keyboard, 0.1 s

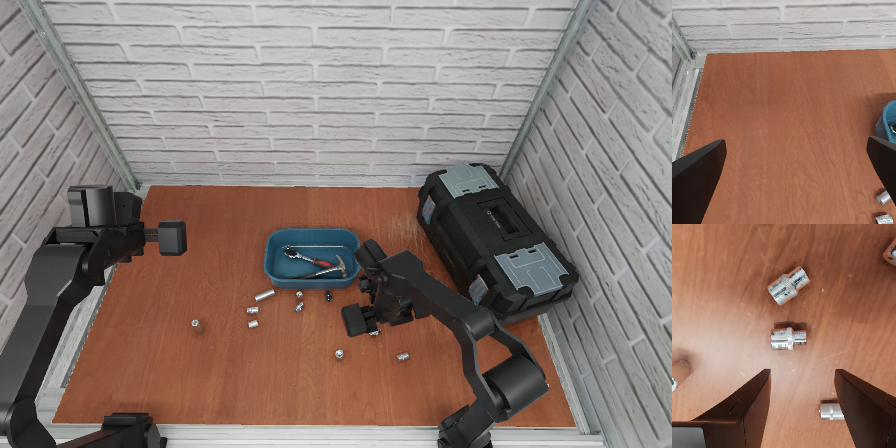R 115 818 365, -1 100 2, 96 0 27, 38. L -360 602 467, 1 64 77, 100 1 -1, 86. Camera 883, 1 78 63, 100 -1 0

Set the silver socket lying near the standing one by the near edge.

R> a1 r1 w2
